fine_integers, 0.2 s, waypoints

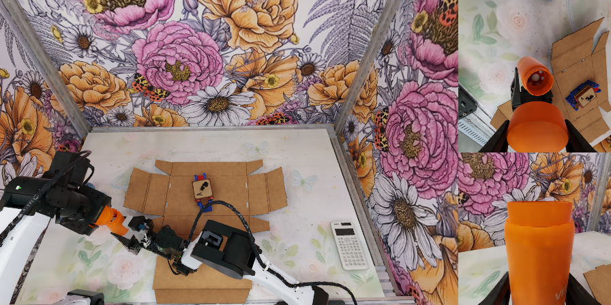R 238 270 105, 38 91 15, 92 -38 1, 53. L 207 268 245, 29 -6 -96, 87 -40 29, 53. Camera -119 -69 897, 63 -1 -77, -2 -100 0
23761,27029,10527,-13561,-9192,-15861,5287,20749,26822,24492,24509,15797,3162,5349

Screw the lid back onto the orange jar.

23763,27031,10521,-13579,-9202,-15851,1200,20752,26830,24501,24522,15788,3157,4612
